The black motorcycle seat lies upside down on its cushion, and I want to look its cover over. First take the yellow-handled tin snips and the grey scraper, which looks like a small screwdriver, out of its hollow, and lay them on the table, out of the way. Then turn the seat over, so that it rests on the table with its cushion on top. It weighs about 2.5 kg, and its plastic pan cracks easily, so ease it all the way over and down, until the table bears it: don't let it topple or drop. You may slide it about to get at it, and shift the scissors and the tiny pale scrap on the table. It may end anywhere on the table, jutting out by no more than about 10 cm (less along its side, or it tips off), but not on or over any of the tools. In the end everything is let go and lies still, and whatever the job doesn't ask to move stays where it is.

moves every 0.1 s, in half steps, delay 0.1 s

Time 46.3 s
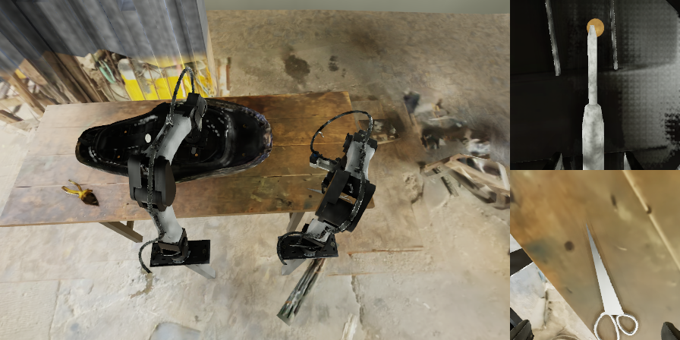C563 R570723356480598496554514583093 L443715389486597519599516493045

R443474500480546538500 L500514500500502498460
R443472500482546538500 L499514496498500498460
R443472502482546538500 L499514494498500498475
R445470504482548540500 L499514494496500499488
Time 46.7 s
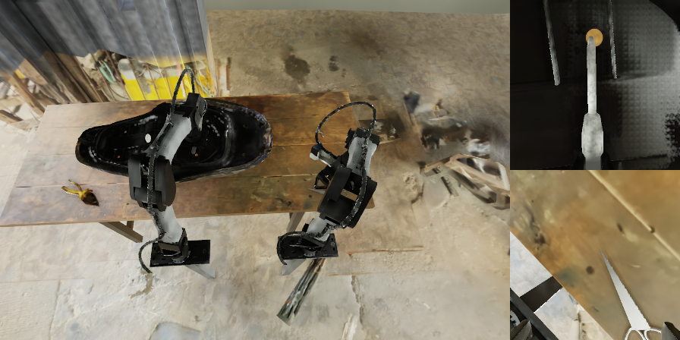C563 R563719357464593497567528569093 L443715390486597521599516493012

R444472508482548540500 L497512493496500499488
R444472510482548540500 L497512493496500499488
R441476518482548540500 L497512493
R436480525484548538500 L499512494
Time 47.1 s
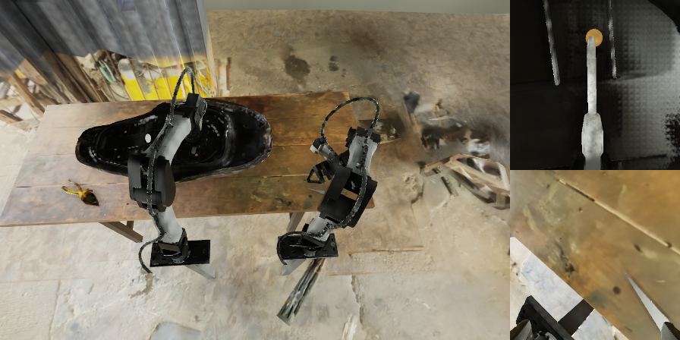C563 R557714359450586501575543550093 L443715390486597521599515493012

R431484532484546538500 L499502494
R428488536484548538500 L499492494
R428492538484548538500 L489464494
R429492540486550538500 L481438495498500500490
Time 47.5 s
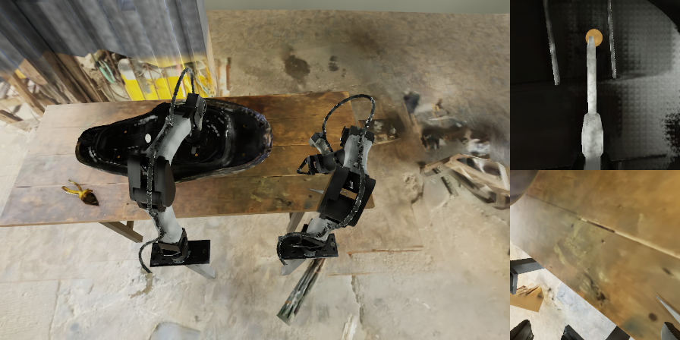C563 R547712363437578506575559530093 L443715390487597521599515493012

R435488541491548535500 L468414497502500500490
R443486542493546533500 L462400498508500501490
R456486538496538528500 L467410493508502501490
R454488540496540528500 L473420488506502501490
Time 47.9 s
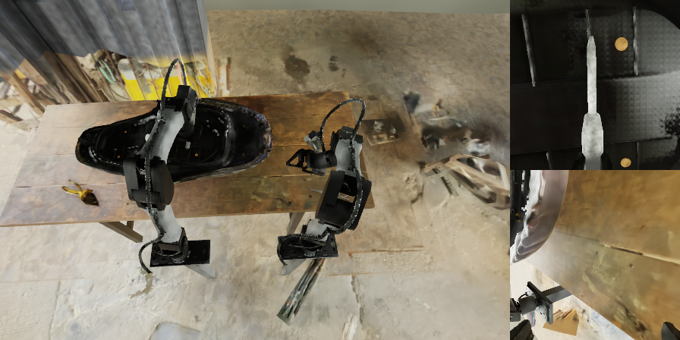C563 R537711368429569515570571509093 L438707391487597521599515494012

R447488543496542530500 L478422487508504501490
R441486546495544534500 L487432490508504501490
R444484550495544532500 L493444491508502501490
R460484549498536526500 L501454492508502501490
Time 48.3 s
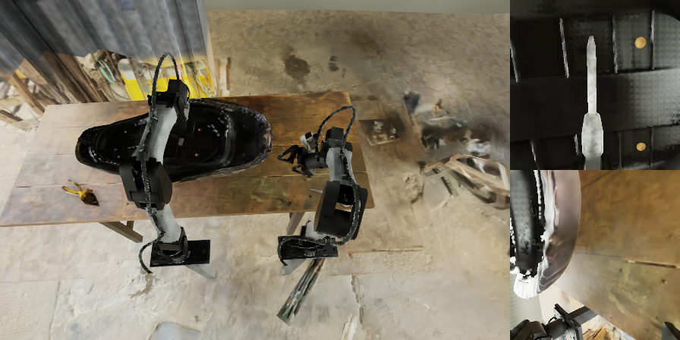C563 R529711371425561525561579491093 L434702391486597521599515494012

R469488546501532522500 L503458494508502501490
R474492541503528521500 L503456496510502499490
R475496533504524517500 L502456498510502499490
R477494531506520515500 L502460498510500499490
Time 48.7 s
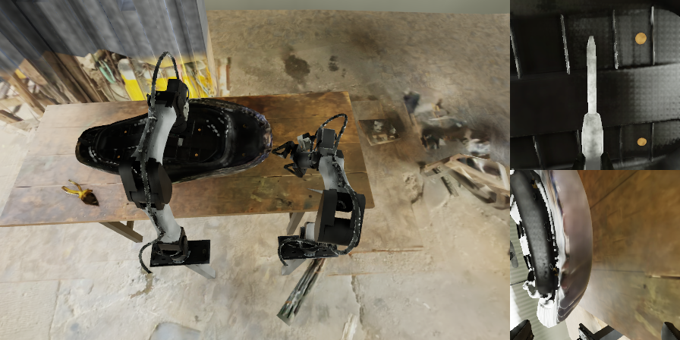C563 R523711375423555533551583478093 L434700390486597521599515493012

R483490530508518511500 L502472498508500501490
R492492527511514506500 L502490498
R495494523512512504500
R493498523512512504500 L500506500
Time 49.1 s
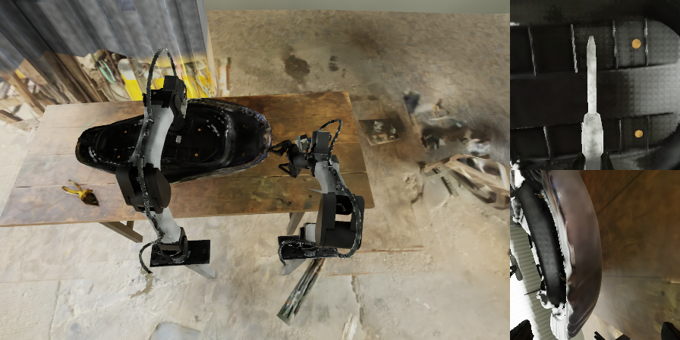C563 R519711377423551537544586473093 L434695390486596525599516494012

R491502521510512503500 L500506502
R493500519510512501500 L500506502
R499496518512510500500 L500506502
R504494517514506498500 L500506502
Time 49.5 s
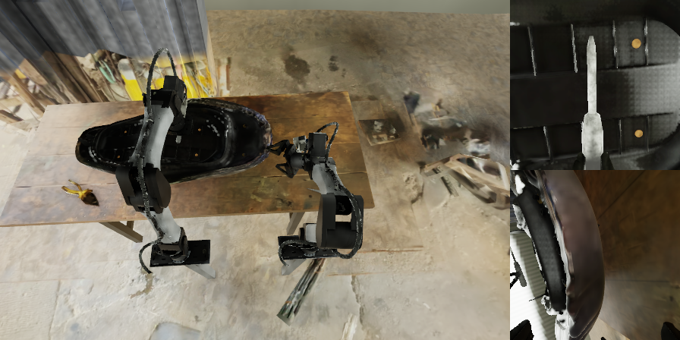C563 R517712378423550539540586470093 L434695390486596525599516494012

R506494513514504498500 L500506502
R504496513513504496500 L500506502
R504496511513504496500 L500506502
R505496509510502497500 L500506502
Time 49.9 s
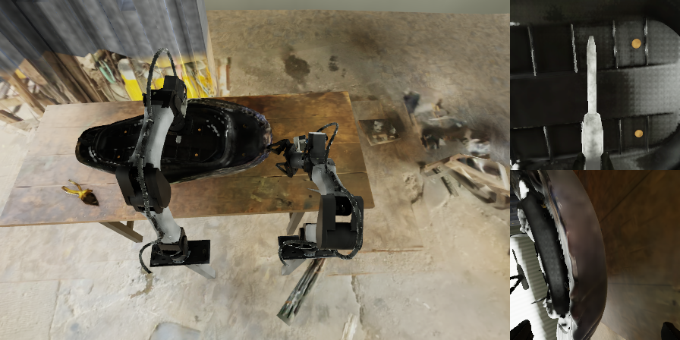C563 R517712378423549542540587470093 L434695390486596525599516494012

R503496508510500497500 L500506502
R501496506506500499500 L500506502
L500504502
L500504500
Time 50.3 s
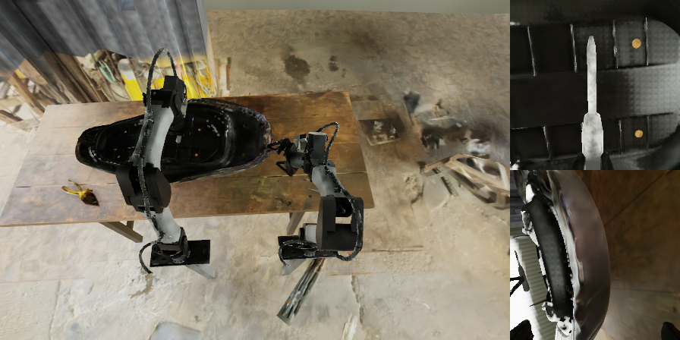C563 R518711380424548544540588474093 L434695390486596525599516494012

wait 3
L488500498500496500490
L478498497500490498490
L455496491501480496490
L433492486501470496490
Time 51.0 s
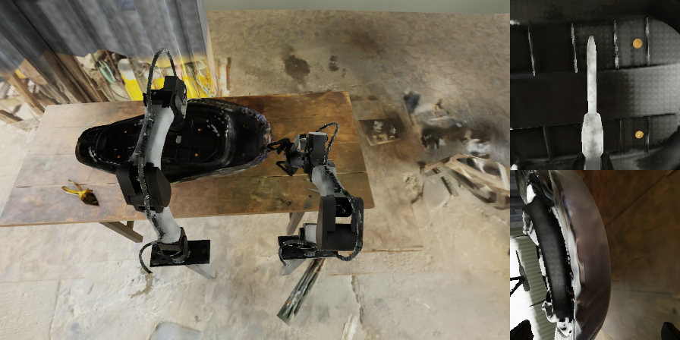C563 R518711380424548545540588474093 L433696390486596524599515495012

L416490482501462494490
L412486477499460494490
L415482475499458492490
L417478476501458492490
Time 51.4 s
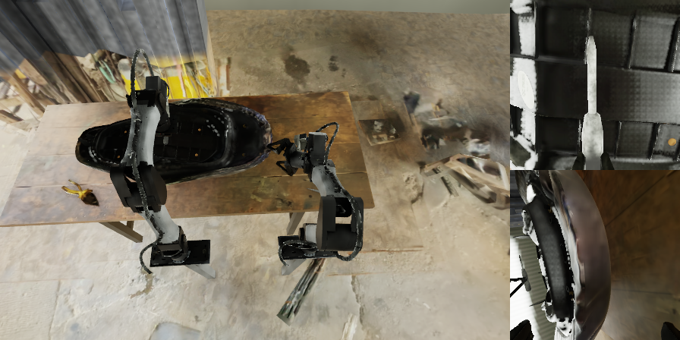C563 R518711380424548545540588474093 L420695388483596521598514515012

L418480478501458490490
L421484476499458490490
L426492469499458490490
L433498460499458490490
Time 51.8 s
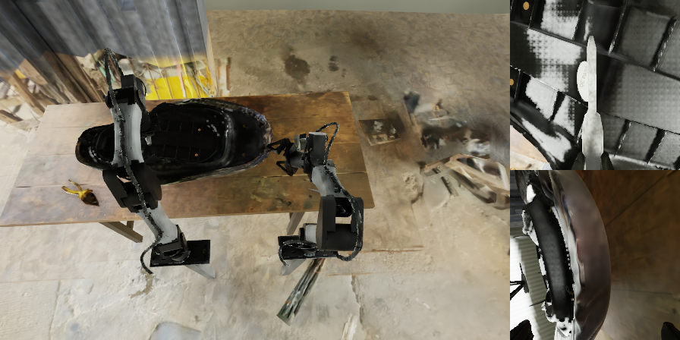C563 R518711380424548544540588474093 L405693385480596518592512537012

L446506443500458488490
L455514433502458488490
L463520422502456488490
L465510422507456491490
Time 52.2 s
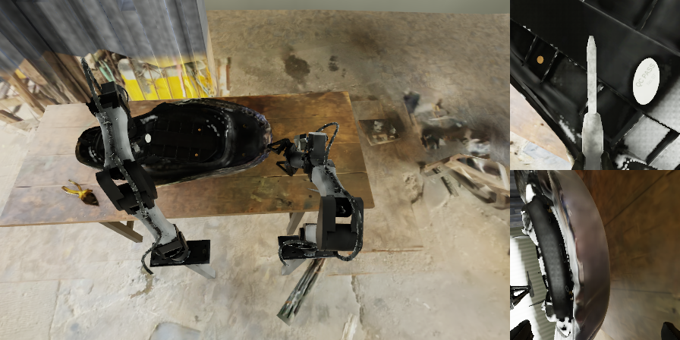C563 R518711380424548544540588474093 L394697376481598510582510557012

L462500430513456496490
L460502431513456496490
L460506431511456496490
L460510431511456496490
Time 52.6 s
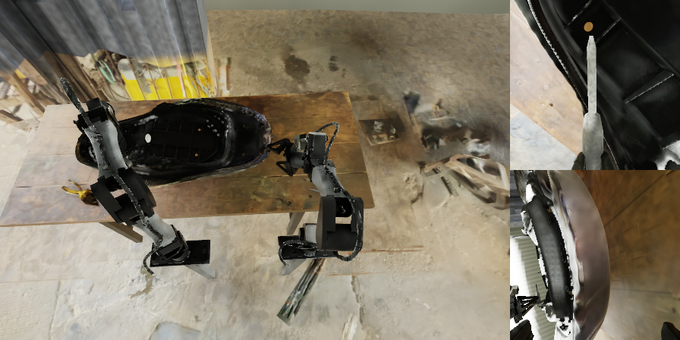C563 R518711379424548544540588474093 L388700365482598506568508573012

L465516434511458496490
L469520437511460496490
R495502503 L478532444510466497490
R493506505 L485542451510470497490
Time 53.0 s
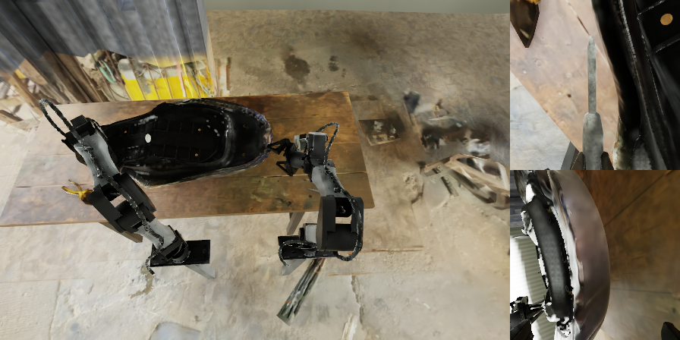C563 R518711379424548544540588474093 L381706352484599502548506588012

R482512512 L492552456510474499490
R473518518 L492554460510476499490
R466524525 L491556464512478502490
R465528531 L489558466512478504490
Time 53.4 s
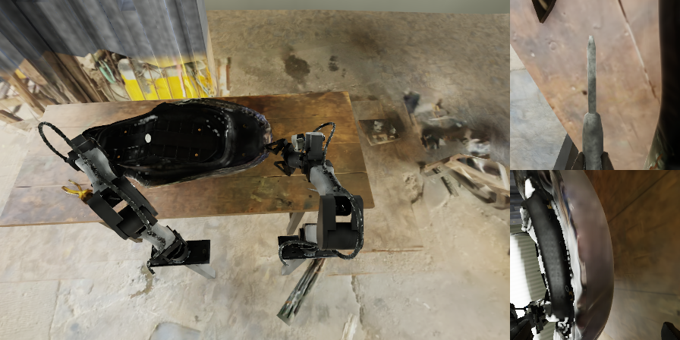C563 R515712380423548543541588475093 L381717342487599499535506594012

R466526535 L490560474512482504490
R468522536502506500500 L486560484511486506490
R479516531502506500500 L486536496511492506490
R484512528502506500500 L485532504511496506490
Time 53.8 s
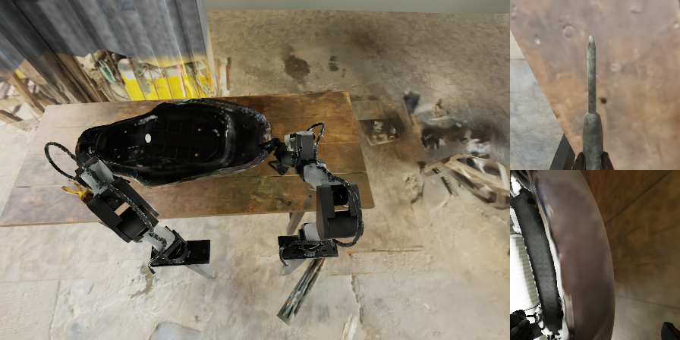C563 R509716383423549542541587474093 L381729336487599498526505596012

R486512524502506500500 L487532506509498505490
R485512522 L492540503508500503490
R485512520 L496536499
R487510520 L494528501
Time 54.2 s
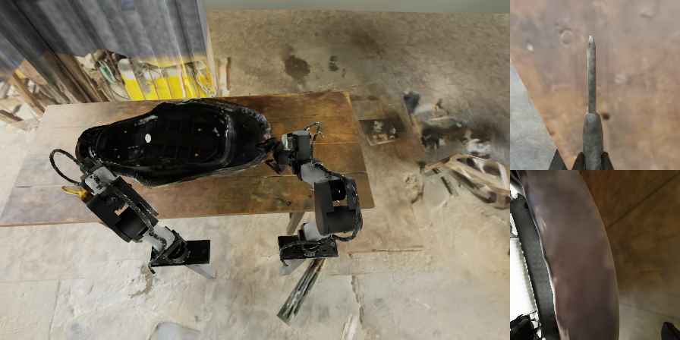C563 R507718384424548543541587474093 L379735336485599500525504597012

R489510519 L493522503
R489510519 L495520503
R489508519 L500522502
R489508519 L500522500
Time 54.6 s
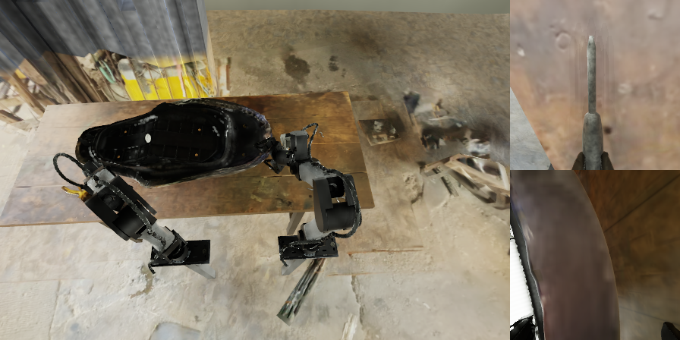C563 R506719385424549543541587474093 L379739336484599501524503597012

R491506517 L502516498
R491504517 L502514500
R489504519 L502514500
R489504517502502500460 L502510500503502496522
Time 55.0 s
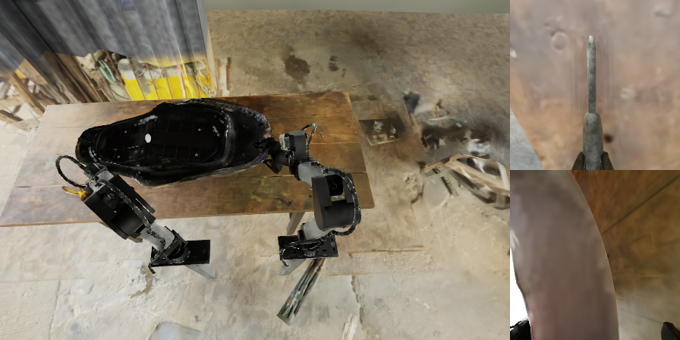C563 R505720386424549543541587474093 L379741336483599502524503597012

R491504517502502500460 L502508498503502496522
R496500516502502500460 L504504499503502496518
R498508512498504500460 L505504497
R501514510496504497460 L507504497
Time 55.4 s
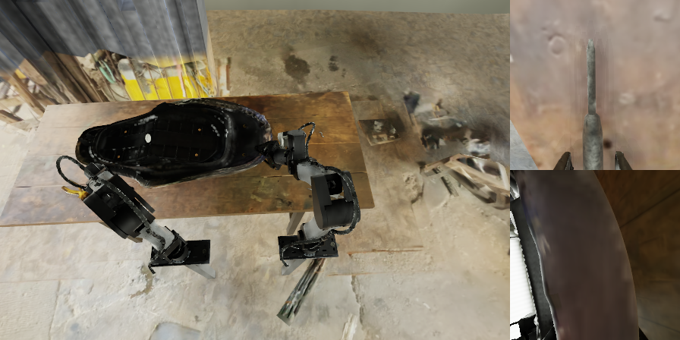C563 R504718387423546543540589477045 L378742336483598502524502597032

R503516508494506497460 L507504495
R503516508494506497460 L507504497
R503516508494504497460 L507504497
R503516508494504497490 L504502499
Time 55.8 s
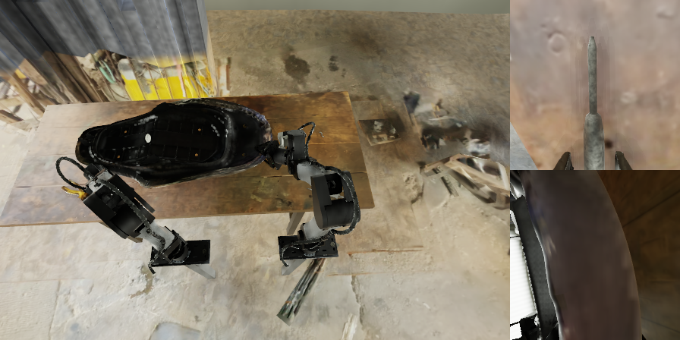C563 R503718387422546543540589477043 L378742336484599503524501597032

R503516508494504497490
R503516507494506497490
R503516507494506497490
R503514505494504497490
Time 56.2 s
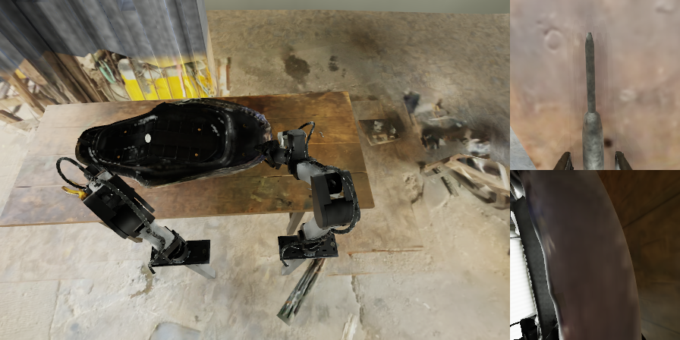C563 R503718387422546544540589478043 L379742336485599503525501597032

R503514505494504497490
R504514501494504497490
R504514501495504495490
R504514501495504495490
R504514501495504495490
R504514501494504497490
R504514501494504497490
R504514501494504497490
R510508501495504495490 L502486500
R514502502494504497490 L504472499
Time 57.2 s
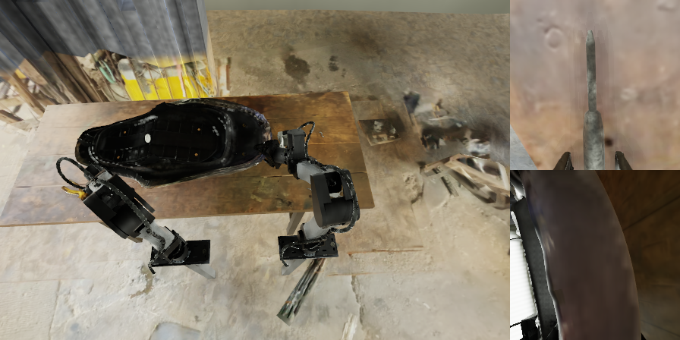C563 R503718388422545544539589478043 L379742336485599503525501597032

R527488506494504497490 L506442501502500498500
R539474510494504497490 L505412507508502501500
R535474509496504497490 L501418510510502503500
R554466520 L508420513519506497540
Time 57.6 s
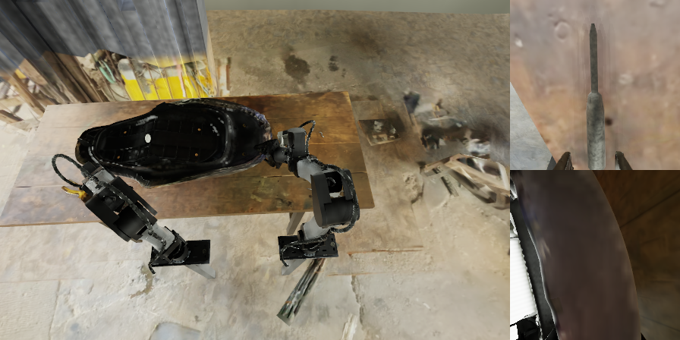C563 R504718387422547541540588475043 L380736336486599503525500597032

R568458532505506497490 L516426513524512487540
R582452544507508497490 L517416521533518481540
R589448552508508497490 L518404531541522482521
R593448552510510497490 L521402535545526480513
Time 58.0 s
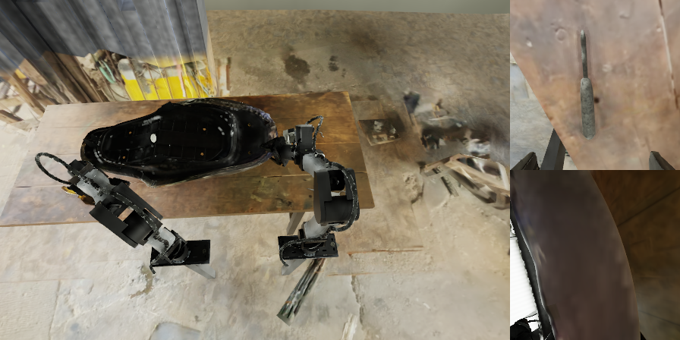C563 R509717388421549538541587472043 L380727336490599511527491596080

R596450550512510500490 L529406537548528479500
R600452547512510500490 L533406539548528477500
R601454545512510500490 L534406541550530477500
R603454543510510499490 L541412549552530477500
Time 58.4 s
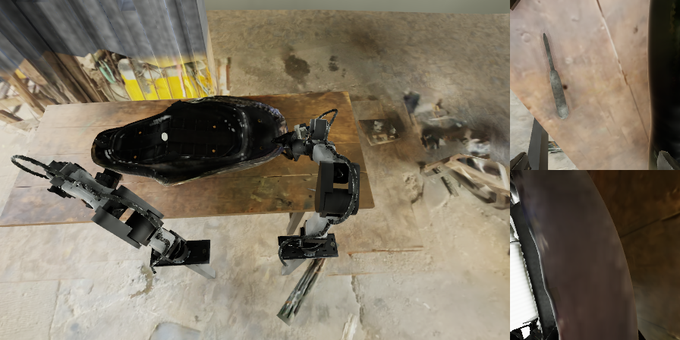C563 R522716394422550538542587472043 L381712340503594534534467588092

R601454539510510501490 L549424554550528477500
R602454537510510501490 L556434559550528475500
R602456533508512503490 L558432561552528475500
R602456533508512503490 L555430565552526475500
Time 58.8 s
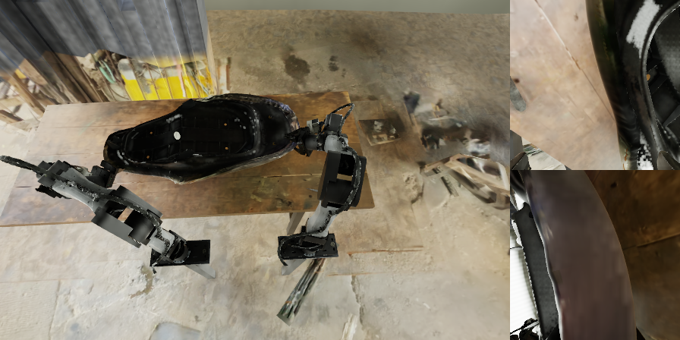C563 R534716400423550540542587474043 L386703346518583552538445575092

R603456531506512503490 L555426567554526478500
R605456530506512503490 L553426566554524478500
R605456526504512503490 L555424567556524478500
R606458522503514505490 L555422565556524478500
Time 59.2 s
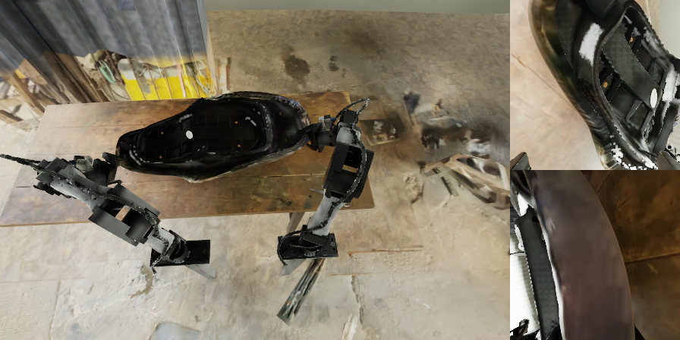C563 R546715405424549542542587475042 L393695354532568566538427557092

R607460518501514504490 L553420564556524478500
R607460514501516506490 L550418562556524478500
R609460512501518506490 L548420560556522478500
R610462508499518506490 L539428548547518481500
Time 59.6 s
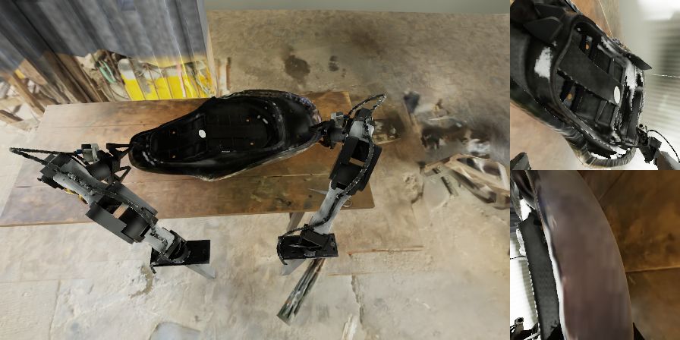C563 R558715409424549543543587476042 L400688362546549574534413536092

R610460508499520506490 L533438537541514486500
R610462508499520506490 L519452525530508490500
R606464506497520506490 L512462516523504495500
R583464498497518508490 L506470513517504496500
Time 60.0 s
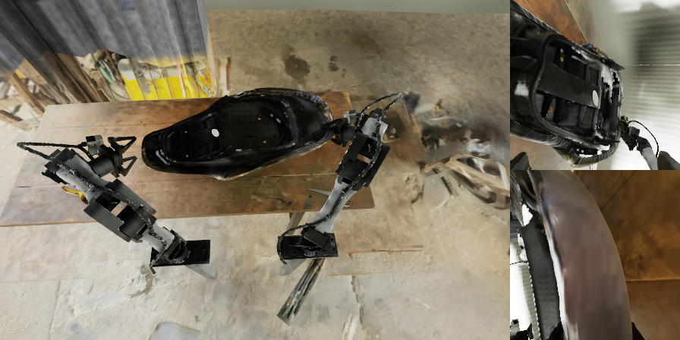C563 R570716412426548546542587476042 L404683366553535577529407522092

R576472495495518507490 L504474511514504498500
R570476492495518507490 L505476509512504498500
R562476493493516507490 L505476509512502500500
R562482491493518507490 L505480507510502499500
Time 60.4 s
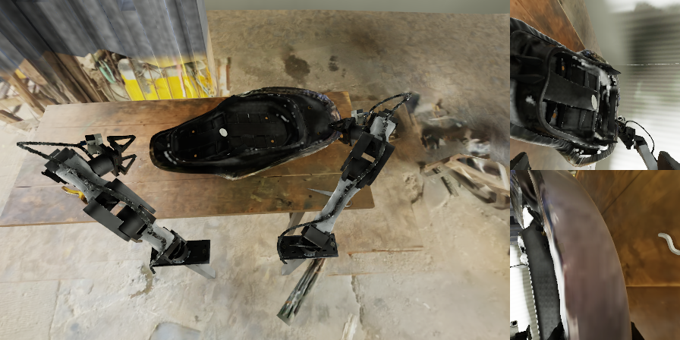C563 R577717414426547548542588478042 L404681367554532578529406519092

R563484487493518507490 L505486505506502499500
R563488487491520507490 L502490502
R557492484491520507490 L500494500
R551496483489520506490
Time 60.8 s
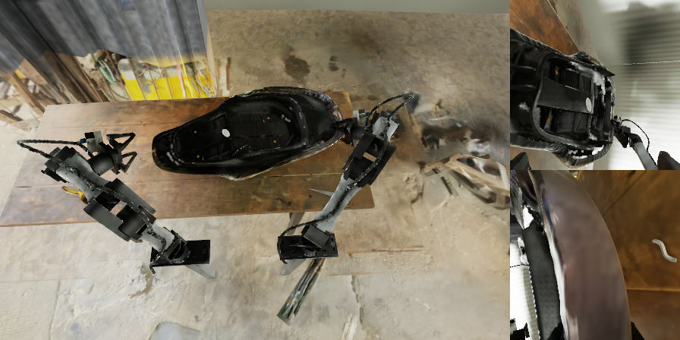C563 R579717415426546548542589480042 L405679368555529578528405515092

R545500480489520506490
R545502480489520506490
R544506478489520506490
R540510478487518504490
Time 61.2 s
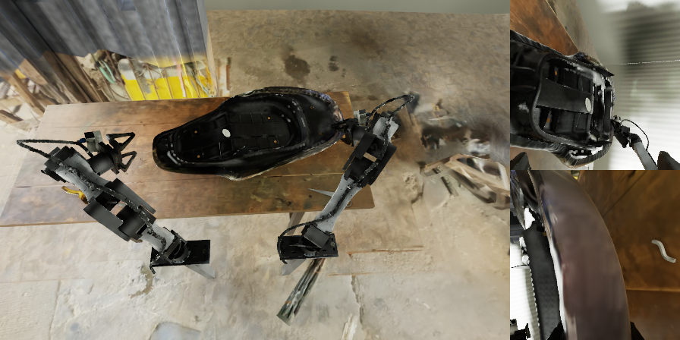C563 R580717415425545549540589480041 L405679368555529578529405515092

R540510478487518504490
R540508478488516502490
R537508479486516502490
R537508479486516500490
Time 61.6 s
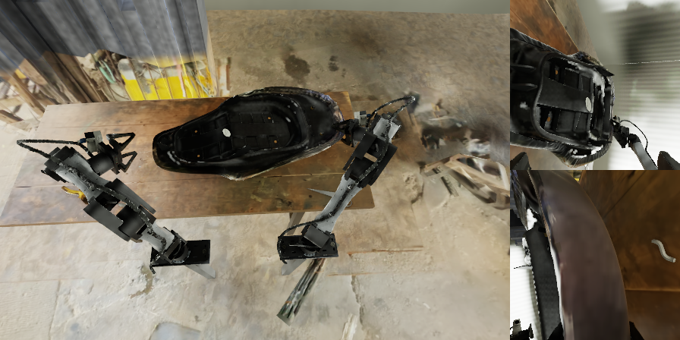C563 R580718414425543550538590479041 L405679368555529578528405515092

R539506480486516500490
R539508480486516500490
R537508479486516500490
R537508479486516500490
R537508479486516500490
R538508477486516502490
R537508481486514500490
R537508483486514500490
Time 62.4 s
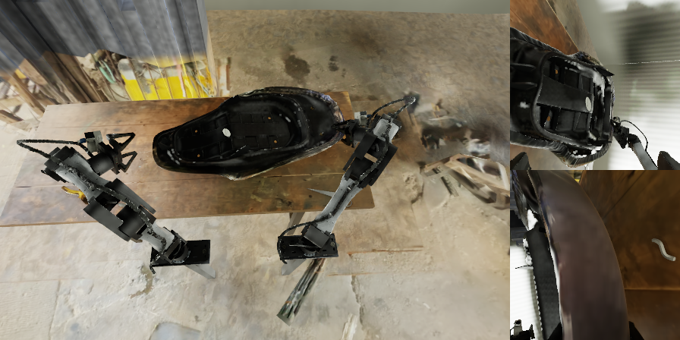C563 R580717414425543550538590479041 L405679368555529578528405515092

R537508483488514498490
R537508483488514498490
R537508483488514498490
R537508483486514500490
R535508483486514500490
R537508483486514498490
R537508483488514498490
R537508483488514498490
R500500500500500500490
hold
hold
R504500501
R504500499
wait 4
R504500501500500500540
R504500501500500500540
R502500500500500500540
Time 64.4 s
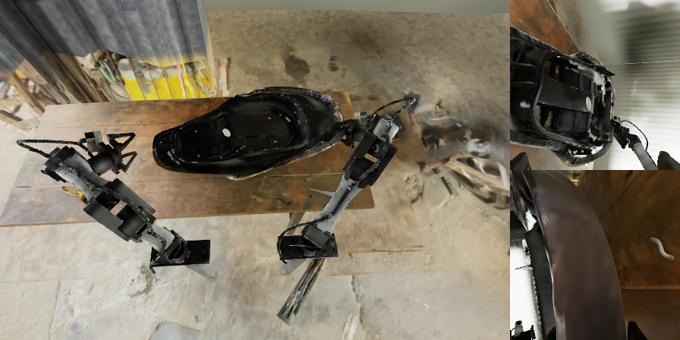C563 R581719414426545550538589477061 L405679368555529578528405515092

R491488507508498503516
R480482509509496505512
R482482510509496505505
R483482508509496505500
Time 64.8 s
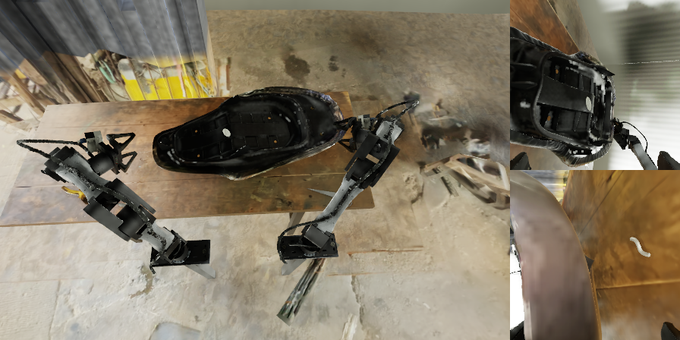C563 R584720413428547551540588474093 L405679368555529578528405515092

R483484506507496505500
R489486504508496503500
R501488496
R512486488
